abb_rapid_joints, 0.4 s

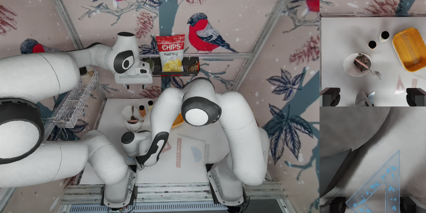R joints 57 39 18 -123 -31 157 23, 107 229 11, 0 0 -100, 85 53 0, 64. L joints -46 -35 26 -142 16 109 16, 371 204 394, 0 1 -100, 0 -100 -1, 78. Camera -210 69 894, 65 0 -76, -1 -100 -1
T_ROB_R: MoveAbsJ [57.1,39.1,18.0,-122.9,-31.0,157.5,23.3], vmax, fine, tool0;
T_ROB_R: g_MoveTo 63.5;
T_ROB_L: MoveAbsJ [-46.0,-35.0,26.3,-141.5,15.7,108.7,15.8], vmax, fine, tool0;
T_ROB_L: g_MoveTo 77.8;

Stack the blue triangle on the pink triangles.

T_ROB_R: MoveAbsJ [54.1,33.5,21.7,-125.3,-28.1,154.1,21.1], vmax, fine, tool0;
T_ROB_R: g_MoveTo 61.1;
T_ROB_L: g_MoveTo 78.0;
